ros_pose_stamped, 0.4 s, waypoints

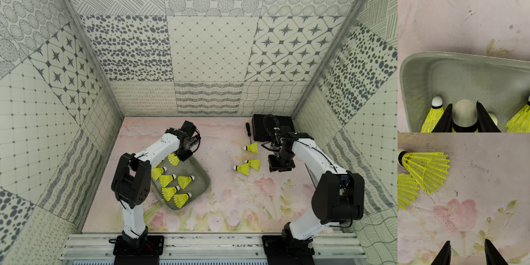R 292 -306 112, 2 -2 -100, 0 -100 2, 40. L 389 149 99, 31 6 -95, -71 -65 -28, 27. Camera -106 62 878, 63 0 -77, 0 -100 0
right_pose: {position: {x: 0.2924, y: -0.3059, z: 0.1116}, orientation: {x: 1.000, y: 0.001, z: 0.008, w: 0.008}}
right_gripper: {position: 0.0401}
left_pose: {position: {x: 0.3894, y: 0.1487, z: 0.0994}, orientation: {x: -0.898, y: 0.410, z: -0.129, w: 0.095}}
left_gripper: {position: 0.0275}

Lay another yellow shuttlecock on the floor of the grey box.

right_pose: {position: {x: 0.2925, y: -0.3059, z: 0.1115}, orientation: {x: 1.000, y: -0.006, z: 0.006, w: 0.005}}
right_gripper: {position: 0.0403}
left_pose: {position: {x: 0.4387, y: 0.1735, z: 0.0948}, orientation: {x: -0.814, y: 0.545, z: -0.171, w: 0.109}}
left_gripper: {position: 0.0218}
